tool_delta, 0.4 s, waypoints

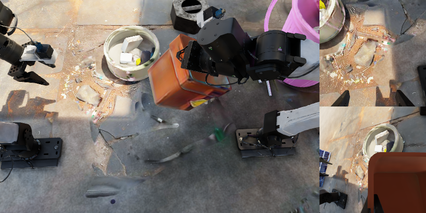R 60 499 367, -57 61 56, 79 58 18, 5. L -339 609 377, 51 86 -7, -12 0 -99, 62. Camera 781, 1 92 40, 100 -1 0

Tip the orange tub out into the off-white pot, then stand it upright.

R444492503479503474495 L499500500500500500499
